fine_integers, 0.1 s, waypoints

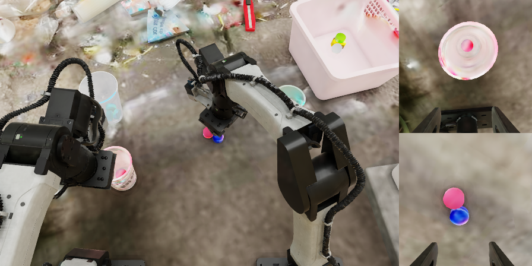R 356 -56 77, 4 1 -100, 74 -68 2, 53. L 190 209 192, 15 -1 -99, -11 -99 0, 52. Camera -6 6 817, 41 -1 -91, -1 -100 0
35564,-5615,7704,28725,12645,627,5334,19037,20922,19248,31231,-1742,2360,5232

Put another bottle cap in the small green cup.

35466,-4989,4788,28782,12594,266,5372,19031,20919,19209,31221,-1745,2427,5324
